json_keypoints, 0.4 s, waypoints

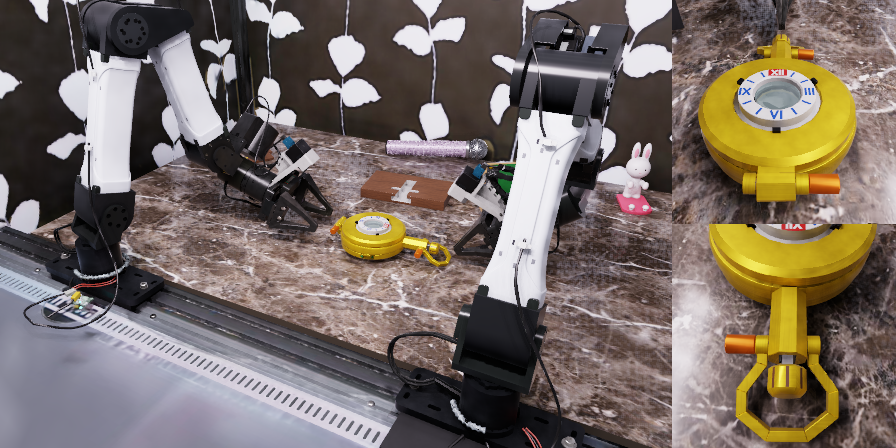R 311 -171 33, -9 79 -61, 99 13 2, 0. L 276 78 44, 11 -93 -36, -99 -12 1, 61. Camera -500 -400 527, 76 44 -48, 49 -87 -1
{"right": {"points": [321.5, -265.6, 105.8, 300.9, -172.4, 32.4, 320.7, -169.9, 32.7]}, "left": {"points": [263.1, 189.2, 87.4, 235.5, 73.3, 44.1, 316.3, 82.9, 43.4]}}

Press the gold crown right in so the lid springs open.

{"right": {"points": [321.9, -265.5, 111.4, 300.8, -169.0, 42.6, 320.7, -166.7, 42.6]}, "left": {"points": [263.2, 189.1, 87.5, 235.4, 73.2, 44.3, 316.7, 83.0, 43.4]}}
